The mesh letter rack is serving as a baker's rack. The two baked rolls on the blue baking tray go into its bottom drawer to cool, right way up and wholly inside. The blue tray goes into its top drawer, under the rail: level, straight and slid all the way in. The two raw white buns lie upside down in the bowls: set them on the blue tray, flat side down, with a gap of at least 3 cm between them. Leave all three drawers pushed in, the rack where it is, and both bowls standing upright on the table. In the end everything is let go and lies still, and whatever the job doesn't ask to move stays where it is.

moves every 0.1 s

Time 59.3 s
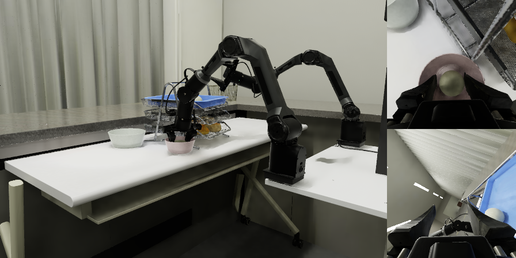C511 R523499590409472470463589528065 L488573545481592534589501545058

L500500500500500500482
L500500500500500500491
L500500500500500500492
L500500500500500500492
L500500500500500500493
L501493498
L502486496
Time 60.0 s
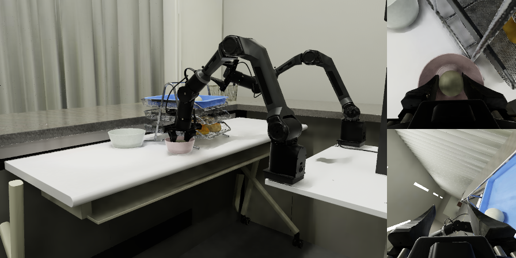C511 R523499590409472470463588528065 L488572545482592535589501545052

L504473493
L505462490
L506452487504495499490
L506446484507490498490
L505442483516479495490
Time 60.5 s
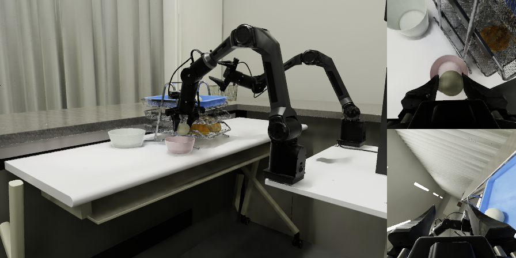C511 R523499590409472469463588528065 L491556542481591538588499547052

L506442484524471491490
L506443489529467488490
L504443493532467487490
L503447502532468484490
L502452508531470481490
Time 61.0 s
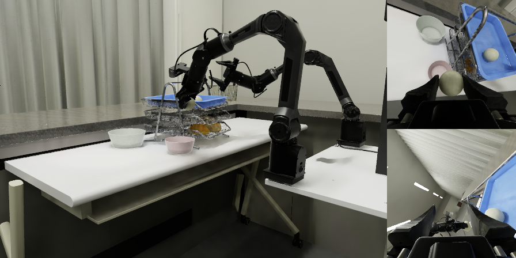C511 R523499590409472469463588528065 L496530538473574561557462573052

L503460519530473475490
L503465526529476470490
L504470536527481464490
L506471544526485461490
L508475549524488457490
